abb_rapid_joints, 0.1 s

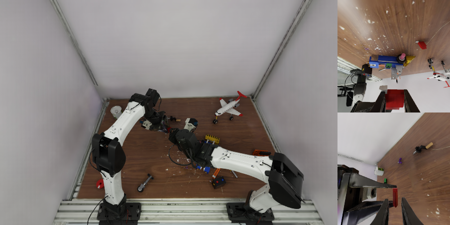R joints 57 91 61 3 28 71, 319 44 210, 81 40 -42, -8 -63 -77, 21. L joints -23 111 108 -77 31 -100, 342 76 194, -6 -53 -84, 97 -23 8, 26. Camera -110 37 879, 64 3 -77, 1 -100 -4
T_ROB_R: MoveAbsJ [56.9,90.5,61.2,2.8,27.6,71.5], vmax, fine, tool0;
T_ROB_R: g_MoveTo 21.5;
T_ROB_L: MoveAbsJ [-22.7,110.5,107.5,-76.7,31.0,-100.3], vmax, fine, tool0;
T_ROB_L: g_MoveTo 25.8;

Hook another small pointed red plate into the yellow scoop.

T_ROB_R: MoveAbsJ [56.3,92.2,61.3,5.0,27.2,70.6], vmax, fine, tool0;
T_ROB_R: g_MoveTo 20.1;
T_ROB_L: g_MoveTo 15.7;
